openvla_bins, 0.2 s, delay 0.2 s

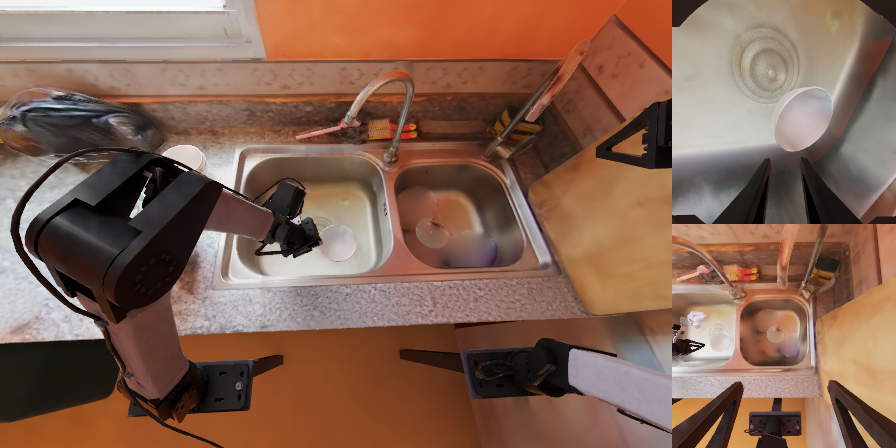R 396 -98 316, -4 -7 100, 100 -2 4, 92. L -60 55 676, 42 27 87, 85 -46 -26, 33. Camera 748, 2 -44 -90

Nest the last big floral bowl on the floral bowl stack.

128 128 128 128 128 128 255 128 128 128 129 128 128 96
